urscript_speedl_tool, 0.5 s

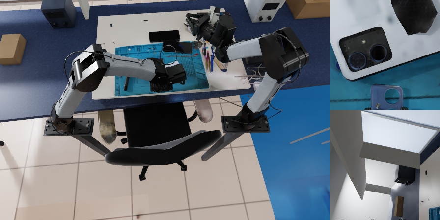R 110 583 696, -70 -3 71, 13 98 17, 23. L -10 801 484, -2 91 42, 100 -1 7, 26. Camera 815, 1 91 40, 100 -1 0

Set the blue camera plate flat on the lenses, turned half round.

speedl(in_tool([0.000, 0.000, 0.000, 0.00, 0.00, 0.00]), a=5) # right
rq_move(189) # right
speedl(in_tool([0.012, 0.008, -0.024, -0.05, 0.00, -0.03]), a=5) # left
rq_move(199) # left
